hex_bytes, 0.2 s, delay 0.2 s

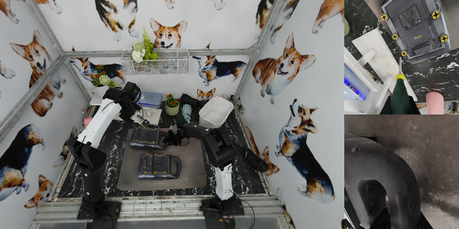R -44 841 481, -67 75 3, 74 67 -7, 32. L -212 644 522, 2 95 31, -57 27 -77, 19. Camera 880, -1 76 65, 100 1 0

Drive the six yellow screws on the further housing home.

80780374E7F48077F66DD80B7D57918A882E6BEFFF
